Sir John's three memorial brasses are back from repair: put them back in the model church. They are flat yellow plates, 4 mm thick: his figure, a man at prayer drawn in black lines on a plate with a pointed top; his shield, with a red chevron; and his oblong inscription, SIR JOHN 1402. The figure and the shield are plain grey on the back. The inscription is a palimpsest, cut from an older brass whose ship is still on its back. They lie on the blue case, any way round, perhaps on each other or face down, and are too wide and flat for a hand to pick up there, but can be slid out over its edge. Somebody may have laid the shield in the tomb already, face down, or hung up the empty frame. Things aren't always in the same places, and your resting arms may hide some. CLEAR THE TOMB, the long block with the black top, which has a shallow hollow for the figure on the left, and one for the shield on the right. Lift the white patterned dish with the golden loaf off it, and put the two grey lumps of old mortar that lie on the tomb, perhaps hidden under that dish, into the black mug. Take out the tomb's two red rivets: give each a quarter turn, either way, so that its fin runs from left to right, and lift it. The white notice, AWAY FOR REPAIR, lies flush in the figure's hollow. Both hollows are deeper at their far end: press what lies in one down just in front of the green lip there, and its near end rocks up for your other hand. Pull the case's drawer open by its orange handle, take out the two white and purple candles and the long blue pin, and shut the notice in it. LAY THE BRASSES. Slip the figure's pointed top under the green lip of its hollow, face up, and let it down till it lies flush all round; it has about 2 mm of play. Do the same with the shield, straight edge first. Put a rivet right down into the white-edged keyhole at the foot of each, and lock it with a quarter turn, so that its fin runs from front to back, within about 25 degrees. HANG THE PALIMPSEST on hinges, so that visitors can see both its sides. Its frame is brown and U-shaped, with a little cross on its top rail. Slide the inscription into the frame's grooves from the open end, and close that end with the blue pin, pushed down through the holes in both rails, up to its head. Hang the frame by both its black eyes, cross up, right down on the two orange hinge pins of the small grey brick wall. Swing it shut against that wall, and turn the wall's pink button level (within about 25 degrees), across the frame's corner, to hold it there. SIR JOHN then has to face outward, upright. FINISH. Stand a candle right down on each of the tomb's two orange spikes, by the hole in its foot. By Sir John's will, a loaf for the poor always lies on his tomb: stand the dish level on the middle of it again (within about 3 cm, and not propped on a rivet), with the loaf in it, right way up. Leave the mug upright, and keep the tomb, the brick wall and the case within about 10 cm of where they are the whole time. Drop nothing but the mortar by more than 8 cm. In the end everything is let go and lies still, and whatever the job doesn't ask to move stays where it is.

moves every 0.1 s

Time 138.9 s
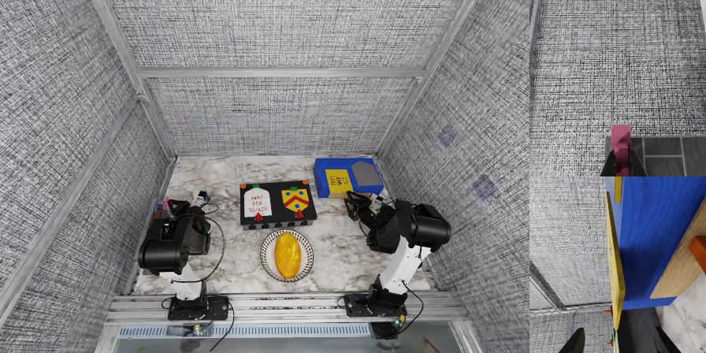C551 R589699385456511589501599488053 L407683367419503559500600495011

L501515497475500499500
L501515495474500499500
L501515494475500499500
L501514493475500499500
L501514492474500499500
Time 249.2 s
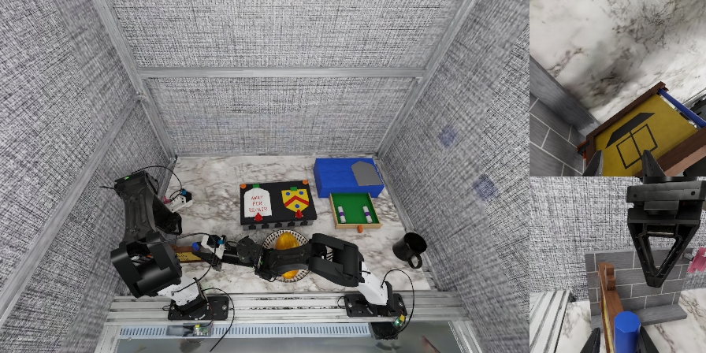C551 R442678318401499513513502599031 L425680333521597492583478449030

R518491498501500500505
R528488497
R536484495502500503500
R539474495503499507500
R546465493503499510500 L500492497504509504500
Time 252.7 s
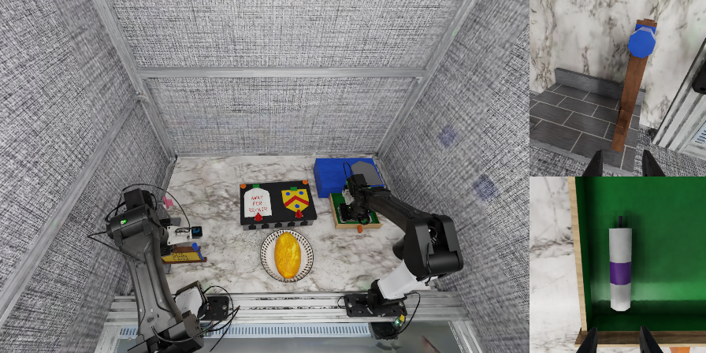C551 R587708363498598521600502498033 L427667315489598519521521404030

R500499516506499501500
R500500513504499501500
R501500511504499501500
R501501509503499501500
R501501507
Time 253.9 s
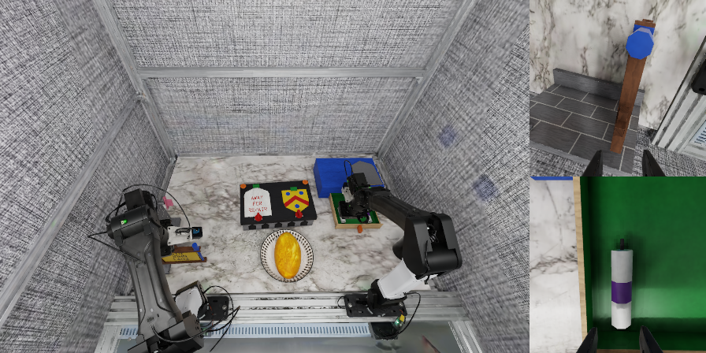C551 R587709367497597526600504499033 L428668314489598517521519404030

R503526506 L497517505
R502526503 L496516508
R501519503 L495514510503500502500
R501516505 L495514511503500502500
R501512503 L495508510504500502500
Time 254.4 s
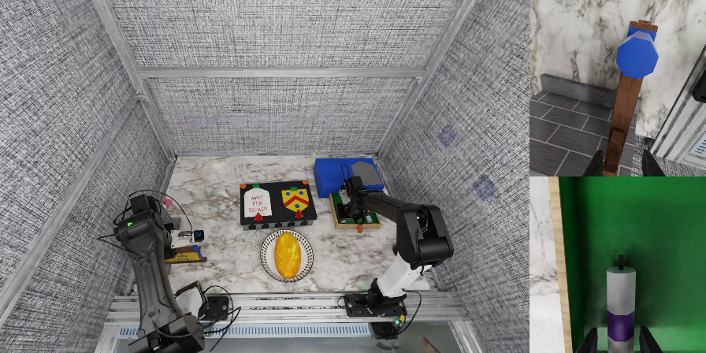C551 R587717370497597525600504499033 L427676315490598515521517404030

R502509499 L496503508503500502500
R502505497 L496497508505495501482
R502504496 L496496509506491500482
R502504496 L495497515506484498490
R502504495 L495497522506479496500
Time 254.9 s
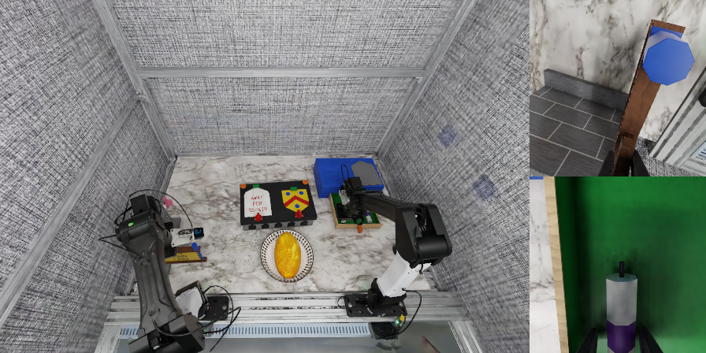C551 R587718370497596526600504499033 L426676317489598518529521407014

R502503496 L493498527506474495500
R501502497 L491496529506472495500
R501500499500500499467 L488496529505470495500
R500500499500500499467 L487496528505470496500
R500500500500500499483 L485495527505471496500
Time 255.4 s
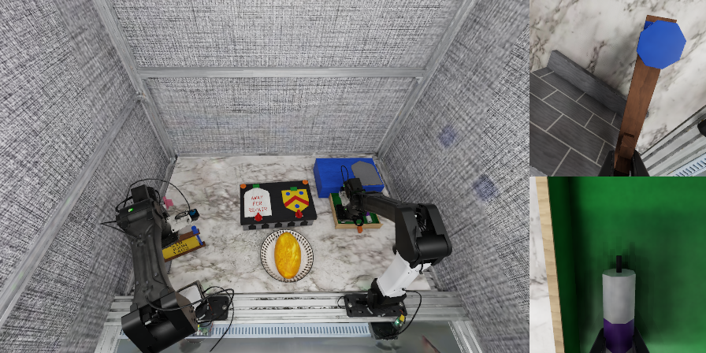C551 R587719369497597525600503499019 L423677326491598517559519422013

R500499500501500500482 L484494527506471497500
R500499500500500500482 L481493526506471497500
L479493526507471498500
L476493523507470498500
L474493522507470498500
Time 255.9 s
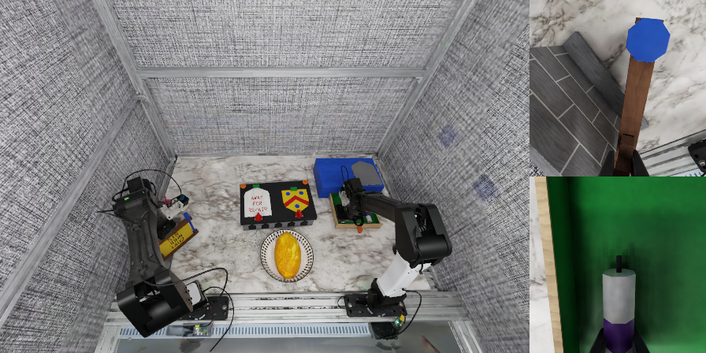C551 R587719369497597526600503499019 L416677333491598516583516446013

L473493520506471498500
L473493519506472498500
L479494515505479500500
L481494513505482500500
L482494511504485501500
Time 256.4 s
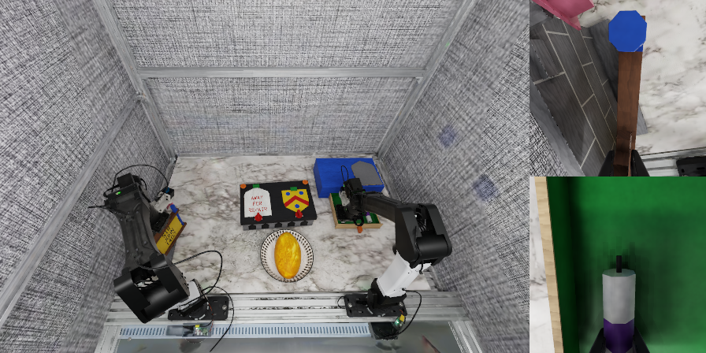C551 R587719369497597526600503499019 L408677337490598516595514472013

L481494511504486501500
L484495510504489501500
L486495509504490501500
L485494509504490501500
L486494509504491502500
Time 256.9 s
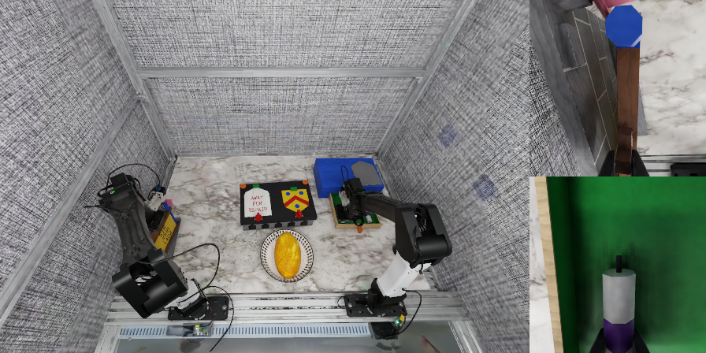C551 R587719369497597526600503499019 L404676337489598515598513485013

L486494509503492502500
L486495509503492502500
L487495508503494502500
L489495508503496502500
L491495508503497502500
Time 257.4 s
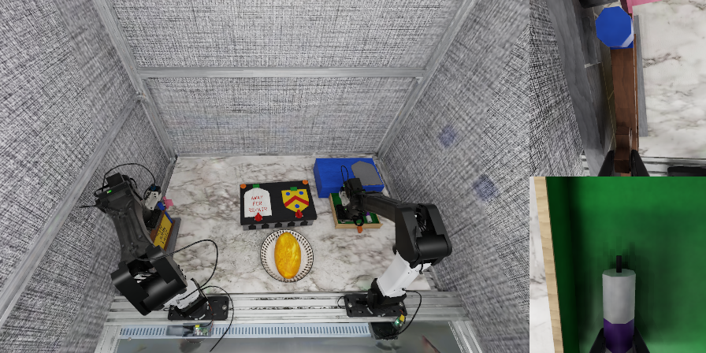C551 R587719369497597525600503499019 L402676337489598515599513491013

L493495508503498502500
L493495508503498502500
L493495508503499502500
L494496508502499502500
L495498506
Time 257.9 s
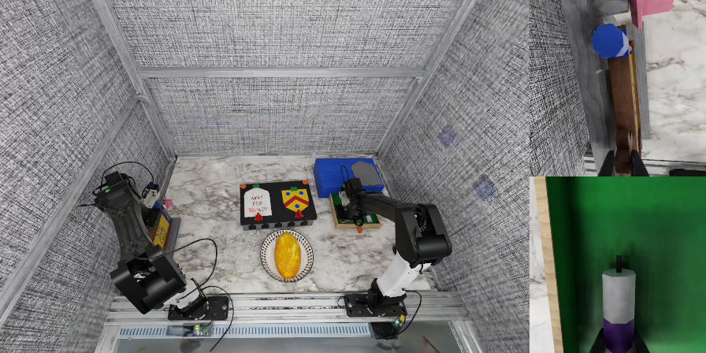C551 R587719369497597525600503499019 L401675339488598517599513493013

L498499503
L498499503
L498499503
L498499503
L498499503
L498499502
L498499502
L498499502
L498499502
L498499502
L498499502
L498499502
L498499502
L498499502
L498499502
L498499502
L498499502
R500489501 L499499502501500501513
R500478501 L500499502501500501513
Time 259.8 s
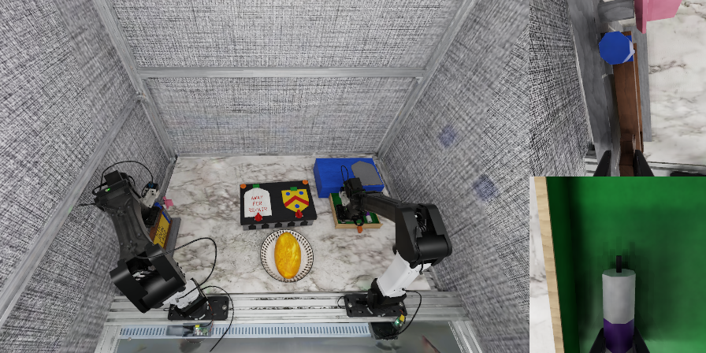C551 R587718369497597524600503499019 L399675340486597518599515494022

R500468502 L502489499500500500507
R500463502 L506480495
R496460498500499500490 L507474497497503501500
R493459494499497500490 L509475497494506503500
R485462495501490502490 L520490497487515504500
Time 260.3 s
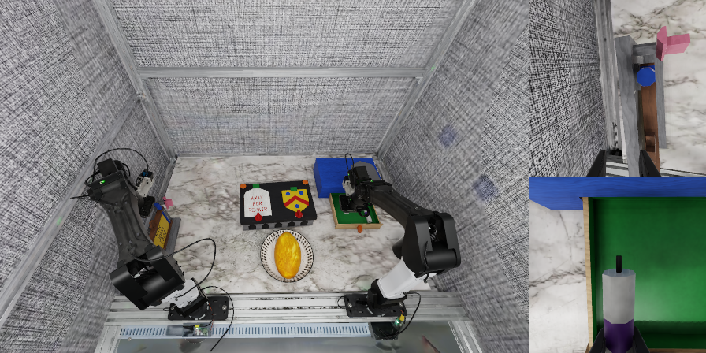C551 R586701371496596529600504500019 L396663346477594525596525492026

R477467497504482503490 L527503498481522506500
R469473501507475505490 L529510499477526508500
R464475504509470506490 L526510499476528511500
R458472509513465507490 L522508498475527513500
R453467512516462508490 L520508497474527515500
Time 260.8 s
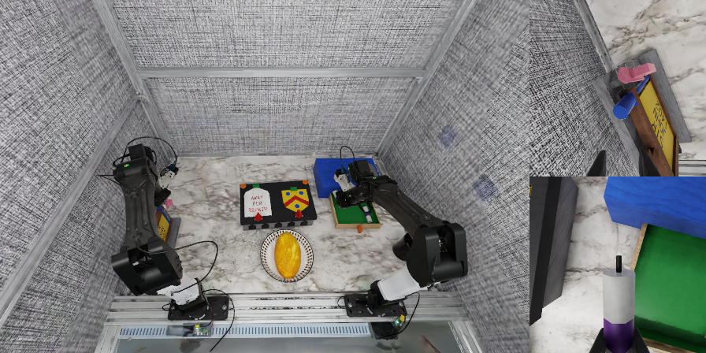C551 R576690372482592534595508530019 L405663355467592520582538457026

R448463513520459509490 L518510496473527516500
R445460515524458509490 L516511495472526516500
R442458514526458509490 L513514493470525517500
R440456514527459508490 L511514493468524517500
R438455513528461508490 L509517491467523518500
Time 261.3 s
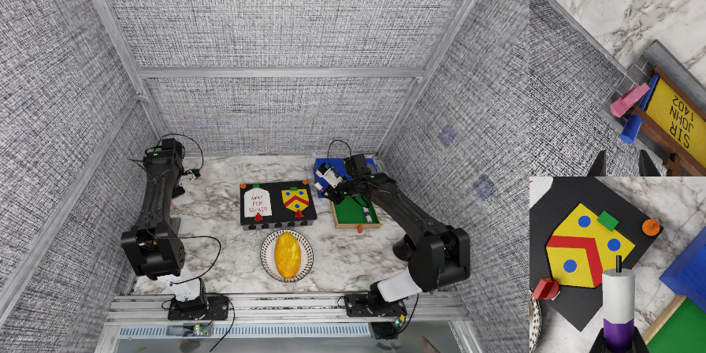C551 R557677375455580540569503572019 L411667363452587512554540426026

R438455511528463508490 L507517490466523518500
R455468508521474507490 L505517487465521518500
R472480507514484505490 L503517486465520517500
R486491507508492504490 L502518485464518517500
R491494506505495503490 L501516485464518517500
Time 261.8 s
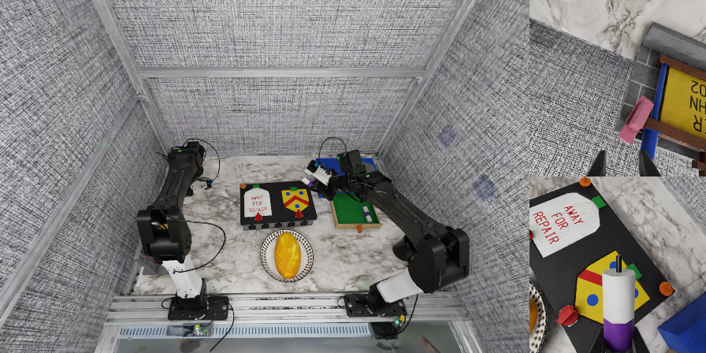C551 R545669376442571540550491586019 L414674368436577503525525407026

R493495506504496503490 L501516484464517517500
R493496506503497503490 L500515484464517517500
R494497505503498503490 L499509481470512513500
R496499505 L497505477476507508500
R497501503 L497502474480504505500
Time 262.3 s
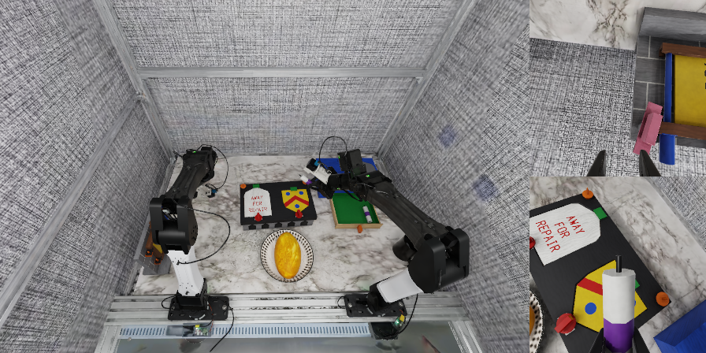C551 R543666378439567542547489587019 L415678370426567499509509401026

R499504501 L497501473482502503500
R500504500 L498502473483502503500
R501504500 L498502473483501502500
R501503499 L499503475484501502500
R501503499 L499501479487501501500
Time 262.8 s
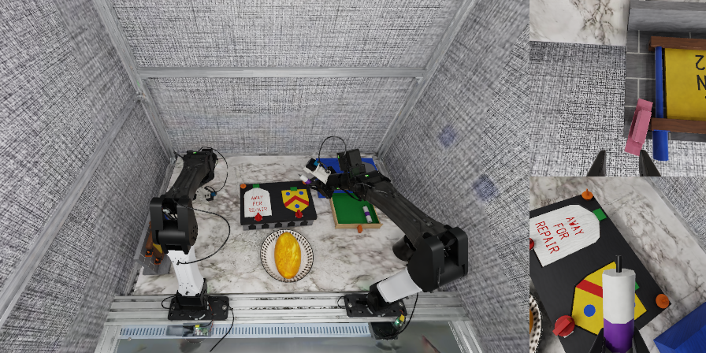C551 R543667378438567541547489587019 L414679367425566495507501400026

R501502499 L500500483490501501500
R501502499 L500499487493500500500
R501502499 L500498492496500500500
R501502499 L500498495
R501502499 L500498498
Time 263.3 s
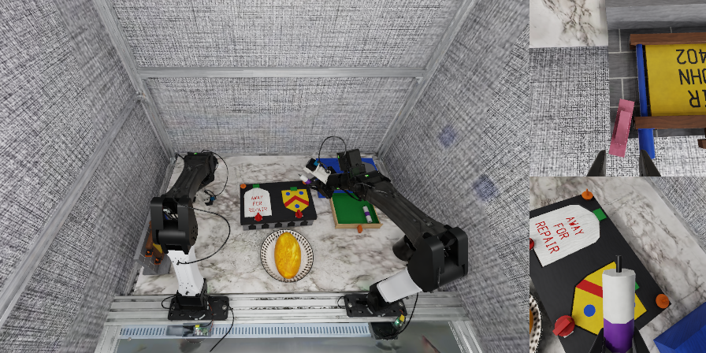C551 R543667378438567541547489587019 L414679363424565491507493400026

R500502499
R500502499
R501502499
R501502499
R501502499
R500502499
R501502499
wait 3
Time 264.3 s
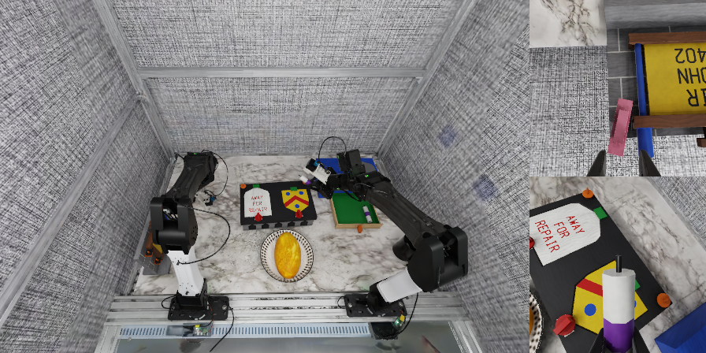C551 R543667378438567541547490588019 L414679363424565490507493400026

hold
hold
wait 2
L496506500
L493511500
L493511500
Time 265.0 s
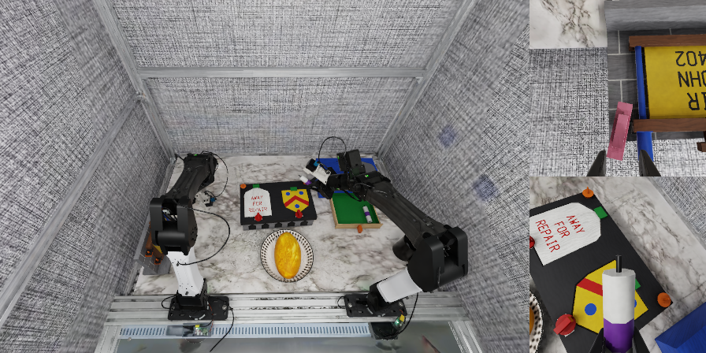C551 R543668378439567541547490588019 L414680363424565491506494400026

L492510501499501500500
L489508501
L488508500
L490505500
L491505501
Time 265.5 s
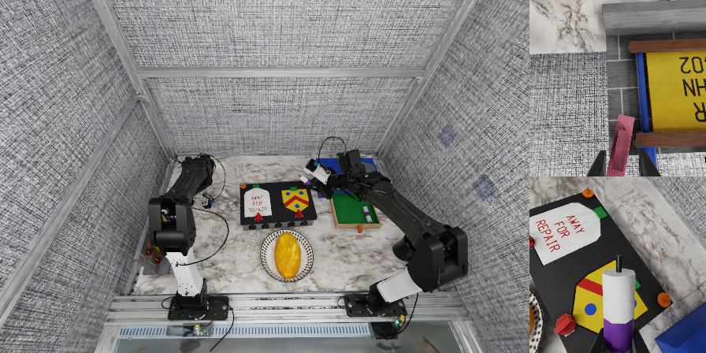C551 R543668378439567541547490588019 L412683363425565491505493400026

L491505501
L489506500
L489505499
L492503500
L494501500
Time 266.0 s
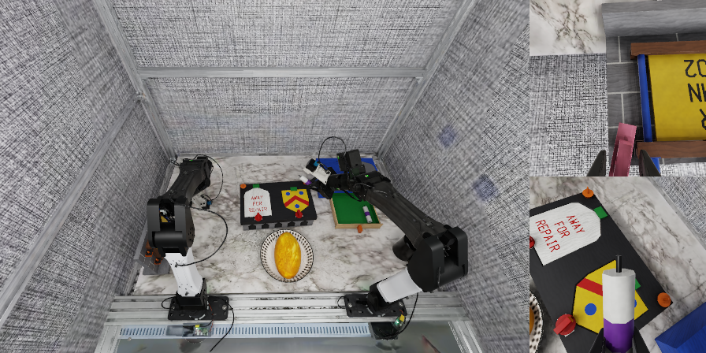C551 R543668378439567541547490588019 L410685363425565491505493400026

L495500500
L496500499
L496500499
L496500499
L496500499
L497500499
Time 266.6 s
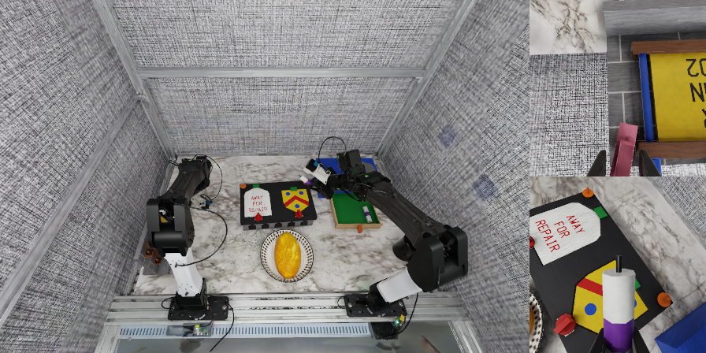C551 R543668378439567541547490588019 L409685363425565491505493400026

L498500500
hold
hold
hold
L499500500500500500484
L499501499500500500484
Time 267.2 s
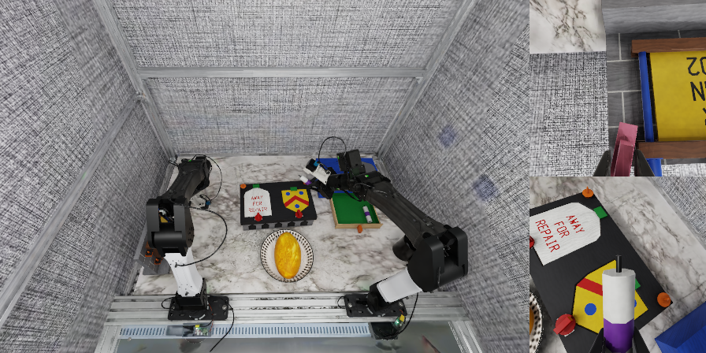C551 R543668378439567541547490588019 L409685362424565491505493400015

L499500503509500501491
L499500506517500501500
L500498507521500501500
L500497507521500500500
L500497508520500500500
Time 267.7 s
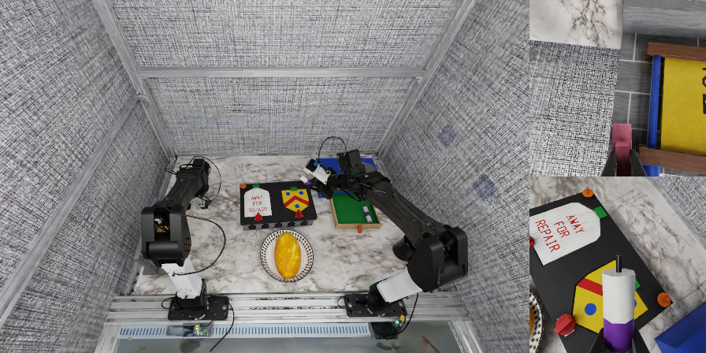C551 R543668378439567541547490588019 L408685363423564503505511401010

L500498508520500500500
L500498508521500500500
L500497508521500500500
L500496509521500500500
L500496509521500500500
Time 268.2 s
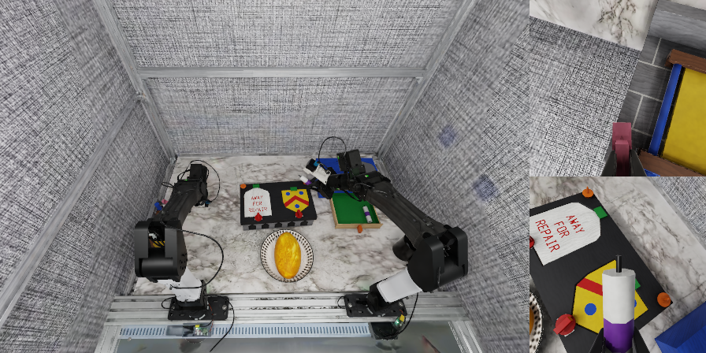C551 R543668378439567541547490588019 L408685364423561518505533406010

L500496508521500500500
L500496508522500500500
L500496508522500500500
L500495508522500500500
L500494508522500500500
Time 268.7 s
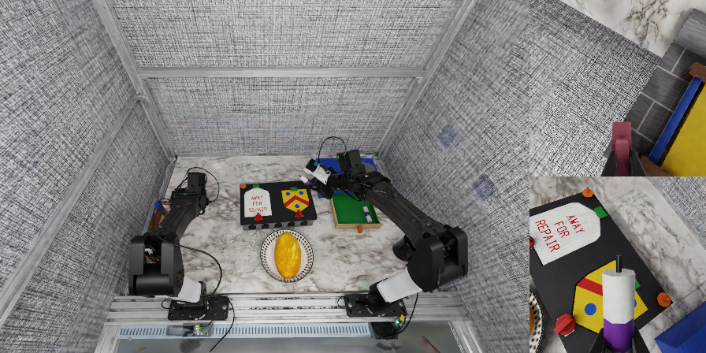C551 R543668378439568541547490588019 L408685364422554532504555416010

L500494508522500500500
L500494508522500500500
L500493508523500500500
L500493508523500500500
L500492507523500500500
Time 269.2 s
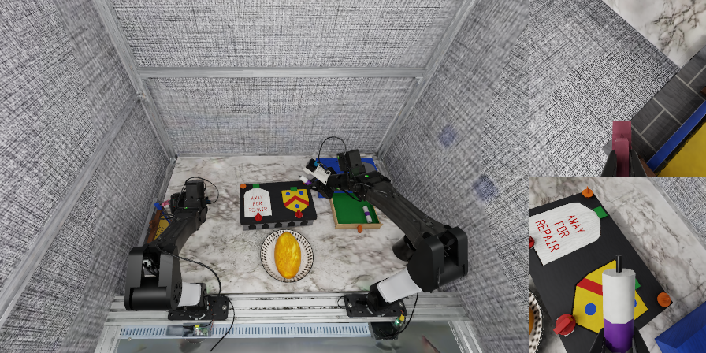C551 R543668378439568541547490588019 L408684365422544543503572431010

L500491507524500500500
L500491507524500500500
L500490507524500500500
L500489507525500500500
L500489506525500500500
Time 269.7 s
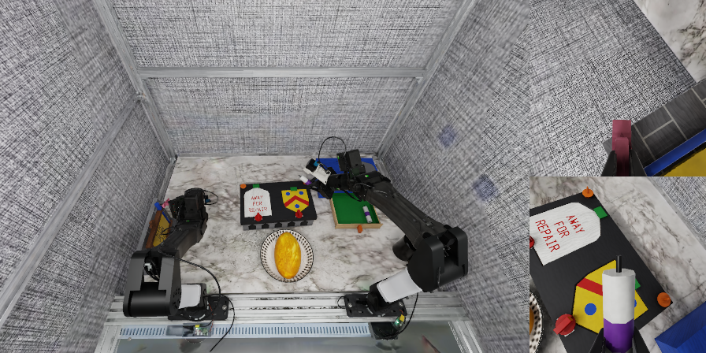C551 R543668378439568541547490588019 L408684365421532552502586450010

L500489505525500500500
L501485506527500500500
L501483507528500501500
L501489507526500500500
L501496506523501500500
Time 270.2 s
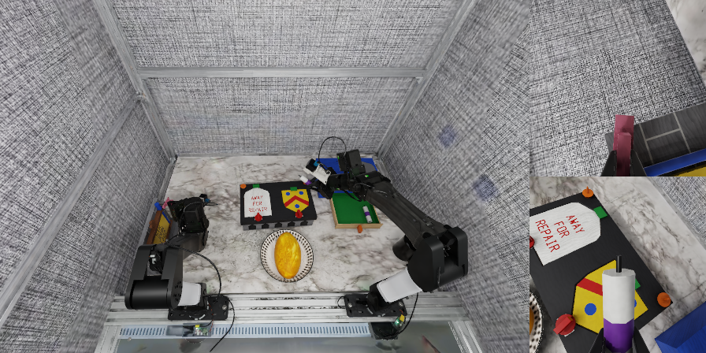C551 R543668378439568541547490588019 L408683364420518557501596471010

L502484505527501500500
L502471504531502500500
L502485506525502500500
L502502509519502500500
L502501510516502500500
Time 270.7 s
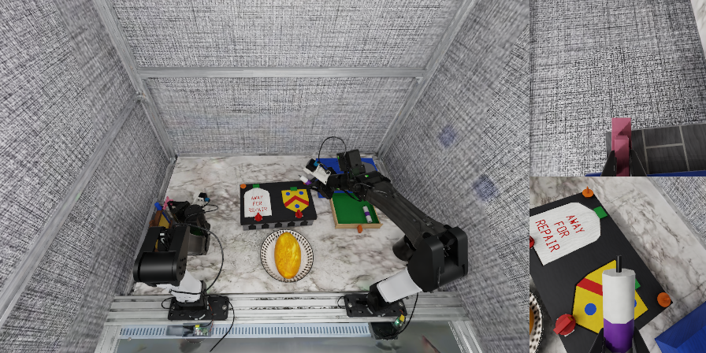C551 R543668378439568541547490588019 L407683365419505558500600491010

L503499507511503500500
L504499504505503500500
L504499504504503500500
L504499505503504500500
L504500505503503500500
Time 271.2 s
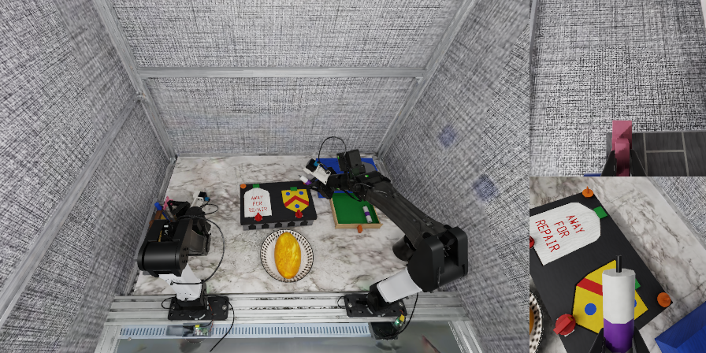C551 R543668378439568541547490588019 L407683365419502558499600495010

L504500504503503500500
L503499504502503499500
L503499503501503499500
L503500503
hold
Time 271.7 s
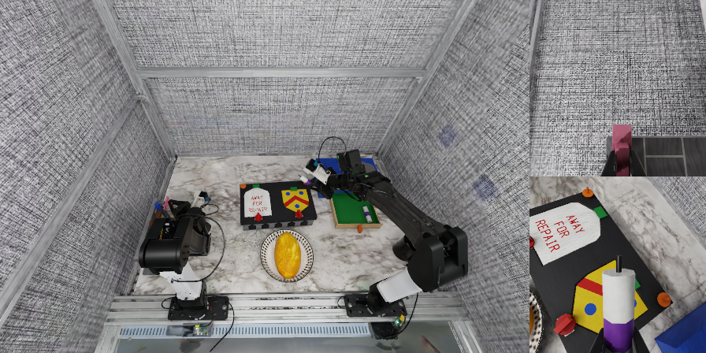C551 R543668378439568541547490588019 L408683366420501560499600497010

hold
hold
L500500500500500500520
L500500500500500500520
L500499499500500500511
